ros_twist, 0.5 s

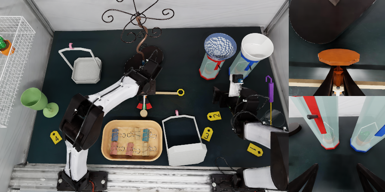R 385 -293 64, 86 9 -50, 8 -100 -4, 88. L 402 62 35, 36 0 -93, 0 -100 0, 18. Camera 9 0 876, 39 7 -92, 2 -100 -7

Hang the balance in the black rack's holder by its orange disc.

right_twist: {linear: {x: 0.000, y: 0.000, z: 0.000}, angular: {x: 0.00, y: 0.00, z: 0.00}}
right_gripper: {position: 0.088}
left_twist: {linear: {x: -0.002, y: 0.000, z: 0.115}, angular: {x: 0.00, y: -0.63, z: -0.01}}
left_gripper: {position: 0.004}
